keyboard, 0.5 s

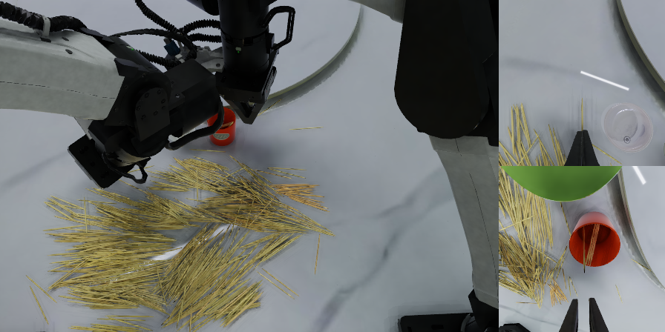R 8 450 374, 5 99 -12, 27 10 96, 11. L -197 479 322, -49 79 38, 65 4 76, 0. Camera 531, 2 85 53, 100 -2 0

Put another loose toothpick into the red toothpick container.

R> d67 f15 w13 q7 j22 z8 L> d98 r40 w11 k17 e12 l13 x1
